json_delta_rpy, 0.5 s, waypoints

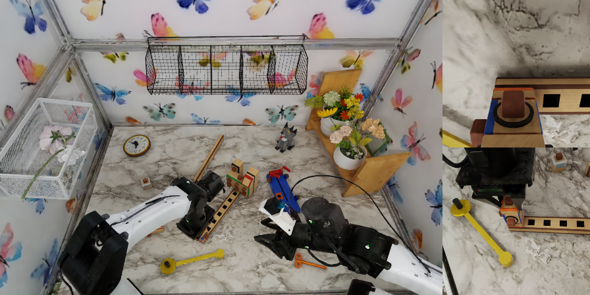R 156 -46 209, 34 75 -56, 87 -48 -12, 49. L 217 127 79, 5 -5 -100, 80 -59 7, 31. Camera -120 62 867, 65 0 -76, -1 -100 0

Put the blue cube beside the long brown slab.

{"right": {"position": {"x": 2.4, "y": -1.6, "z": -2.2}, "rotation": {"roll": -0.3, "pitch": 0.1, "yaw": -0.6}, "grip": 0.56}, "left": {"position": {"x": -0.2, "y": -0.5, "z": -3.1}, "rotation": {"roll": 0.3, "pitch": -0.3, "yaw": 0.0}, "grip": 0.20}}
